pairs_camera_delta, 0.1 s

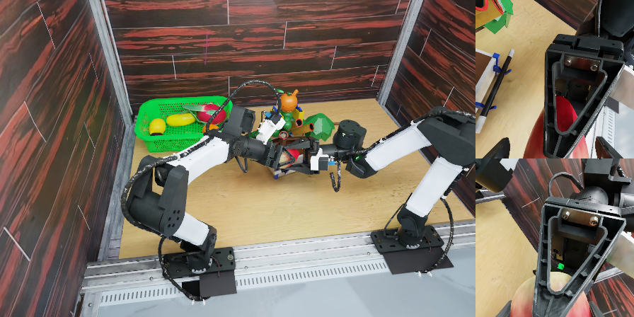R 141 -2 922, -99 10 -11, -7 -97 -24, 56. L 133 -5 924, 85 19 49, 45 22 -87, 74. Camera 835, 0 -73 -68

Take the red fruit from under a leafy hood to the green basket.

R: grip=-11 | L: position x=+2 y=+3 z=-3 rotation rx=-0.5 ry=+1.4 rz=+0.7 grip=+1
